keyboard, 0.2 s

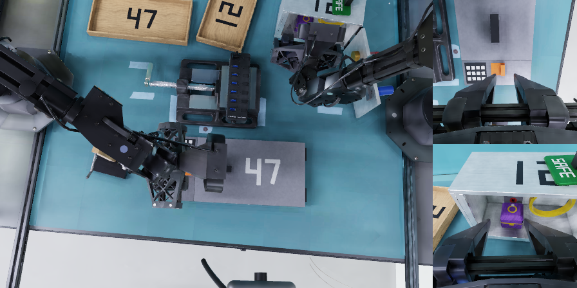R 210 741 423, 6 40 91, 100 3 -7, 52. L -58 683 81, 26 96 -2, -5 0 -100, 25. Camera 790, 1 98 20, 100 -1 0

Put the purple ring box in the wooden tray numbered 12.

R> f2 w5 x1 L> x1
